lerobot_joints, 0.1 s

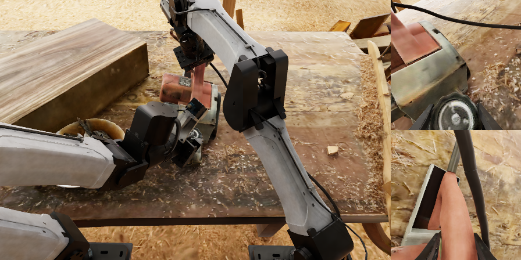R joints 29 152 160 -80 22 4, 518 -12 124, 43 -18 -88, 29 -90 33, 43. L joints -41 77 22 24 -5 9, 277 4 86, 69 -50 -53, -66 -73 -18, 51. Camera -77 1 542, 63 -1 -77, 1 -100 2
{"right_j1.pos": 29.3, "right_j2.pos": 151.7, "right_j3.pos": 159.6, "right_j4.pos": -80.1, "right_j5.pos": 21.8, "right_j6.pos": 4.4, "right_grip.pos": 45, "left_j1.pos": -41.3, "left_j2.pos": 77.5, "left_j3.pos": 21.9, "left_j4.pos": 23.5, "left_j5.pos": -4.8, "left_j6.pos": 9.1, "left_grip.pos": 54}

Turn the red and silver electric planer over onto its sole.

{"right_j1.pos": 29.5, "right_j2.pos": 151.6, "right_j3.pos": 160.0, "right_j4.pos": -85.3, "right_j5.pos": 27.0, "right_j6.pos": 7.0, "right_grip.pos": 0, "left_j1.pos": -40.0, "left_j2.pos": 78.6, "left_j3.pos": 19.6, "left_j4.pos": 29.9, "left_j5.pos": 1.5, "left_j6.pos": 10.9, "left_grip.pos": 12}
